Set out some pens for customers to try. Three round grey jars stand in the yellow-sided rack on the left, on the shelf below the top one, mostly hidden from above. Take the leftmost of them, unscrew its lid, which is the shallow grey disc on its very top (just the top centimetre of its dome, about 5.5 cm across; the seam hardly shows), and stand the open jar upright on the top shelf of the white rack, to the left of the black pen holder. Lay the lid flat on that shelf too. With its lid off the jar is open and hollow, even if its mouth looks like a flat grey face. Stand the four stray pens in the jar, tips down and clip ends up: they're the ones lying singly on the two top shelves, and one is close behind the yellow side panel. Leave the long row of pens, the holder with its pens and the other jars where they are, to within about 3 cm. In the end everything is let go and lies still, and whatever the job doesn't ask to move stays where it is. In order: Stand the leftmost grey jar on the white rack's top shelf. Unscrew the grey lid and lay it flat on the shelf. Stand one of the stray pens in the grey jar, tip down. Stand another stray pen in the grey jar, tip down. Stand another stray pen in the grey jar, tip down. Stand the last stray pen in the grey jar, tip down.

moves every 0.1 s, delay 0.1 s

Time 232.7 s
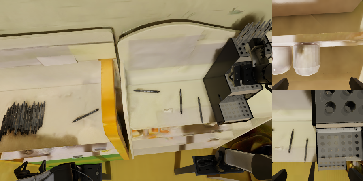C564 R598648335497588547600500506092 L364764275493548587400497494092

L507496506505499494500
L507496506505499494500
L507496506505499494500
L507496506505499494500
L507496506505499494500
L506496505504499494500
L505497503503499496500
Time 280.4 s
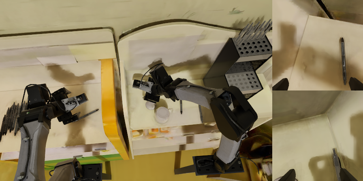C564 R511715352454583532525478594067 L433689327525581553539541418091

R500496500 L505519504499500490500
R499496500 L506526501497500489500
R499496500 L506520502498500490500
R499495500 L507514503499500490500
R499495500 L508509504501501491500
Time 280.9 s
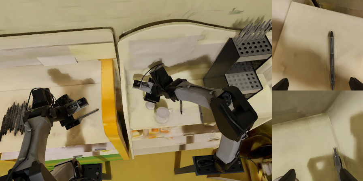C564 R512715352454583532525478594067 L433702324529586542544527414091

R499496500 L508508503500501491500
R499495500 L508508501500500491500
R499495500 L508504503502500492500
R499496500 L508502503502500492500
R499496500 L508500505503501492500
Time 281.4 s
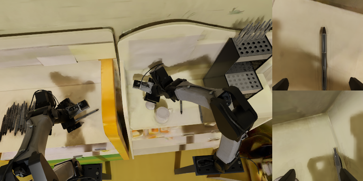C564 R512715352454583532525478594067 L433709321531588536545519413091

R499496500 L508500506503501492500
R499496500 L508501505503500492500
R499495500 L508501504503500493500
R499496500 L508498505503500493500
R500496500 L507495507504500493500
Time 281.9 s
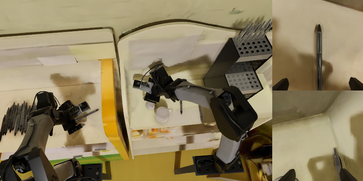C564 R512715352454583532525478594067 L434712320533589533546515413091

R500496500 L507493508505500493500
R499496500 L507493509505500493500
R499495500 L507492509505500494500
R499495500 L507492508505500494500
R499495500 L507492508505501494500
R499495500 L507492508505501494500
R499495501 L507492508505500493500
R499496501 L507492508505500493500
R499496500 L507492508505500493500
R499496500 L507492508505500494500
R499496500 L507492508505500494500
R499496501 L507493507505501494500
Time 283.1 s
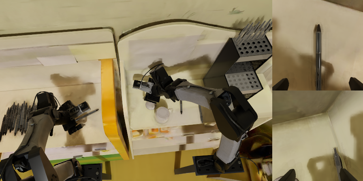C564 R512715352454583532525478594067 L434712320534588533546515413091

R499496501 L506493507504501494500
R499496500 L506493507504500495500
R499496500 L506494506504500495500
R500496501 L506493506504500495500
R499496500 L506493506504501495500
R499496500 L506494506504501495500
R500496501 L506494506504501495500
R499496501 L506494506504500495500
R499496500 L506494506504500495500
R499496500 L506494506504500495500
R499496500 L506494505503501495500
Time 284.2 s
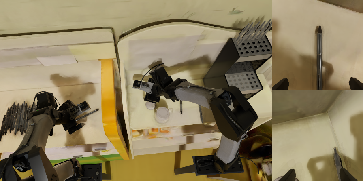C564 R512715352454583532525478594067 L434712320534588534546516413091

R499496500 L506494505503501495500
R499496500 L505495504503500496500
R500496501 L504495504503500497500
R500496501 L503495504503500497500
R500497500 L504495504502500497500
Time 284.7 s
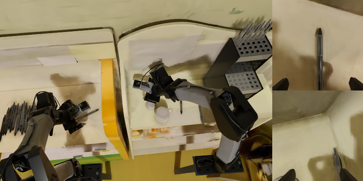C564 R512715352453583532525478594067 L435712321536587534546516413091

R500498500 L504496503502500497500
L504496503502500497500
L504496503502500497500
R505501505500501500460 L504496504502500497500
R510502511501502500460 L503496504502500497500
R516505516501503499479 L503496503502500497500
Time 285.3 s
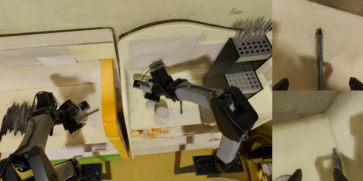C564 R512714352453582532525477594038 L435712321536587535546516413091

R519506518502503499500 L503496503502500497500
R517508515 L502496503
R510509509 L502496503
R508509507500500499500 L502497503
R507510506 L502497503
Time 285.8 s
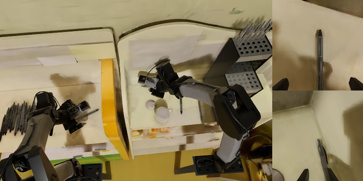C564 R518714358455581536529475592027 L435711321537586535546516413091

R508512506500500499500 L502497503
R509513506 L502497503
R509514505499501498500 L502497503
R508513505 L501497502
R507514505 L501498502
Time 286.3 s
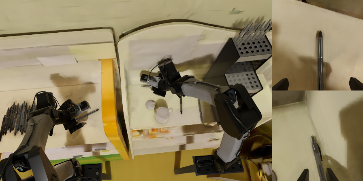C564 R520714360455581538530473592027 L435711321538586536546516413091

R506514503
R504514502
R502514501
R502514500
R502514500
R502514500
R502514500
R502514500
R502514500
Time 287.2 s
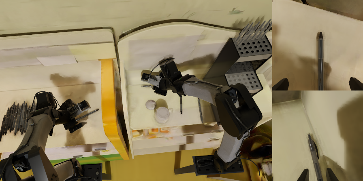C564 R522714362455581539530472591027 L436711321538585536546516413091

R501512500
R500507500
hold
hold
hold
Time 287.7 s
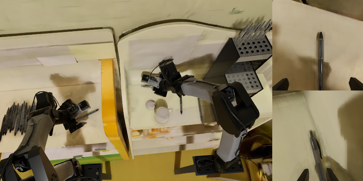C564 R522718361457582537530474592027 L436711321538585536547516413091

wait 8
R499498501
R499498501
R500498501
R499500503
R499503505
R499504507
R499505506500501500500
R500504506
R500504506500501500500
R500505505
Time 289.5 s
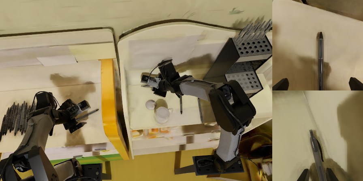C564 R522721362457583536529476592027 L436711321538585536547516413091

R500505505499501499500
R501505504
R502509502
R503511500497501498500
R500500500500500500500
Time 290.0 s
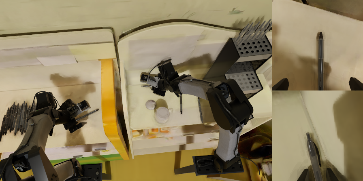C564 R521722364457583536529475592027 L436711321538585536547516413091

R500500500
R502501498
R502501497
R502500496
R503501495
R503500494
R503500493
R503500492
R503500492
R505501489
R506501487
R507502485
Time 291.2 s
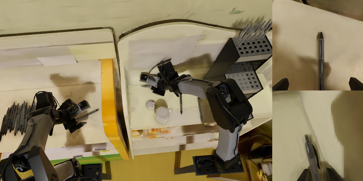C564 R521722364456582537530474592027 L435711322538585536547516413091

R508502485498500498500
R508502486497500498500
R508502486496500497500
R508502485496500497500
R507502485496500498500
R508502486496500498500
R508502486496500498500
R507502485496500498500
R506502485496500497500
R506502485496500498500
R507502485496500498500
R508502486496500498500
R507502485496500497500
R507502485496500497500
R507502485496500498500
R508502486496500498500
R508502486496500497500
R507502485496500498500
R507502485496500498500
R507502485496500497500
R507502485496500498500
R507502485496500498500
R508502485496500497500
R507502485496500497500
R507502485496500498500
R508502486496500498474
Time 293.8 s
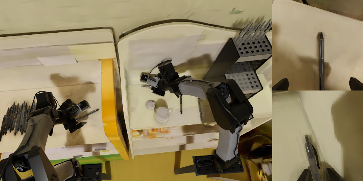C564 R521722364455581538530473592027 L435711322538585536547516413091

R508503486496500498474
R507502486497500498490
R506503486496500498491
R506503486496500498491
R506503486496500498491
R507503486496500498491
R507503486496500498491
R507503487496500498491
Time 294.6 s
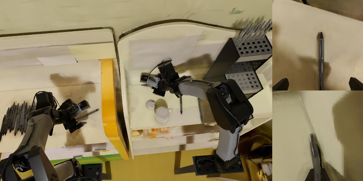C564 R521722364455581538529473592010 L435711322538585536547516413091

R506503487496500498491
R506503487496500498491
R506503487496500498491
R506503487496500498491
R506503487497500498491
R506503489497501498491
R505502492497501498491
R504502495498501498491
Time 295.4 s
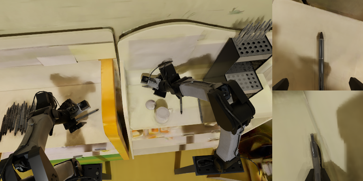C564 R522722362455581537529474592010 L435711322538585536547516413091

R504502495498501498491
R504502496
R504502495498501498491
R504502495498501498491
R504502495498501498491
R504502495498501498491
R504502495498501498491
R503502496
R503502497
R502502499
R502502499
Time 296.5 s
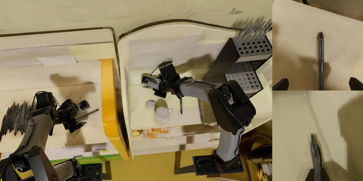C564 R522722361456582536529475592010 L435711322538585536547516413091

R502502499
R502492495501501500491
R502482490502500501491
R500467485506503504491
R495454486511506507491
R490446493517511511491
R488445501520516514491
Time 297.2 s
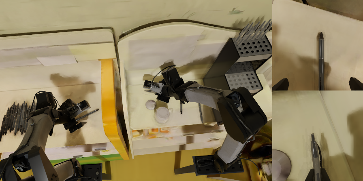C564 R524716352456582537530475592010 L435711322538585536547516413091

R489448510521520516491
R491450515522522518491
R493447518523523520491
R494444519523524522491
R495440519524524524491
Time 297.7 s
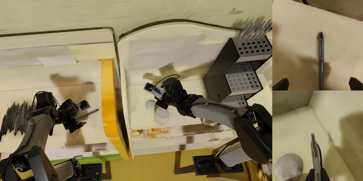C564 R523706346456570556549466581010 L435711322538585536547516413091

R497438518524524525491
R499439515523524526491
R501438512523523526491
R503439509523523527491
R505440507522523528491
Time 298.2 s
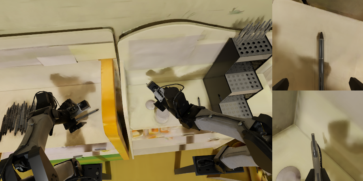C564 R523695345460551576571464561010 L435711322538585536547516413091

R507442505521524529491
R509444503521524530491
R512447499520524532491
R514451496519524532491
R516454494517524533491
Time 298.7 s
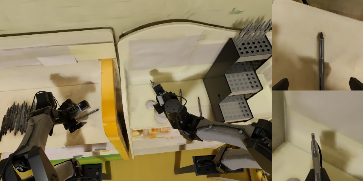C564 R525687341470531590588472539010 L435711322538585536547516413091

R518457492516524534491
R521463489515524535491
R524470487513524535491
R526478487511524536491
R528485487509523535491
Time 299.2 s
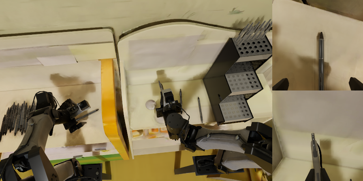C564 R530681335484513598598494517010 L435711322538585536547516413091

R528493489507521534491
R527495492506518531491
R523496494506515528491
R516495497505511522491
R512496498504509520491
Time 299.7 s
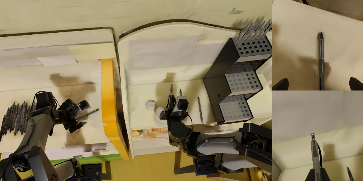C564 R539682331500506600598521499010 L435711322538585536547516413091

R510496499504508518491
R510498499504507517491
R510499499503506516491
R510499499503506515491
R510499500503506516491
